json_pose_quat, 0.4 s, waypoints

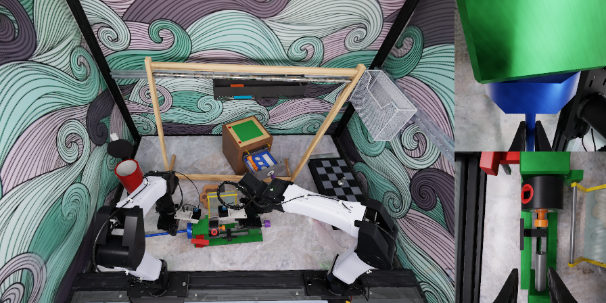R 173 27 134, -7 45 -89, 99 11 -2, 28. L 162 269 81, -34 -9 -94, -93 -9 35, 9. Camera -128 68 888, 65 0 -76, -1 -100 0
{"right": {"position": [0.173, 0.027, 0.134], "rotation": [0.180, -0.652, -0.722, -0.146], "gripper": 0.028}, "left": {"position": [0.162, 0.269, 0.081], "rotation": [0.149, 0.731, -0.658, -0.099], "gripper": 0.009}}

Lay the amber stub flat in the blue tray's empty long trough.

{"right": {"position": [0.179, 0.064, 0.129], "rotation": [0.169, -0.661, -0.714, -0.159]}, "left": {"position": [0.161, 0.282, 0.083], "rotation": [0.143, 0.731, -0.661, -0.092], "gripper": 0.000}}
